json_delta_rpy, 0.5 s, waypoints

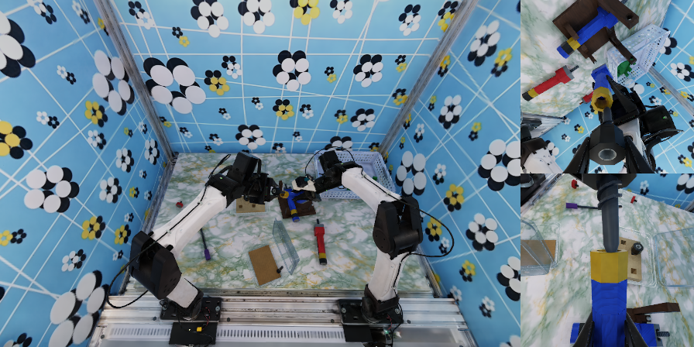R 363 -60 172, -6 82 -57, 96 21 20, 26. L 326 20 256, 33 -70 -63, 83 -11 55, 28. Camera -124 65 896, 64 1 -77, 1 -100 0

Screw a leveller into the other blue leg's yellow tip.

{"right": {"position": {"x": -2.3, "y": 2.9, "z": 1.8}, "rotation": {"roll": 0.8, "pitch": 0.0, "yaw": 0.4}, "grip": 0.00}, "left": {"position": {"x": 8.0, "y": -15.1, "z": -28.4}, "rotation": {"roll": 0.8, "pitch": 1.8, "yaw": 0.0}, "grip": 0.00}}
